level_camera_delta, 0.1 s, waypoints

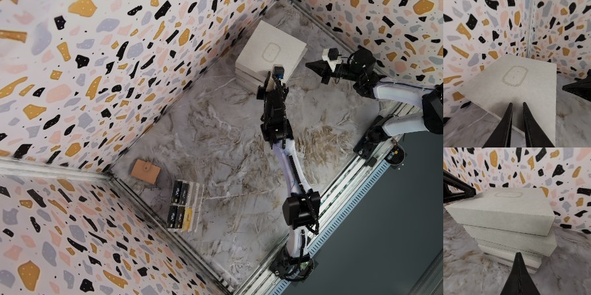R 339 995 486, -93 22 30, 31 2 95, 0. L 181 930 415, 6 29 96, 100 1 -7, 16. Camera 1164, 0 99 16, 100 0 0

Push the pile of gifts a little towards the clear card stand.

R526542512480509490500 L502461483511500503501
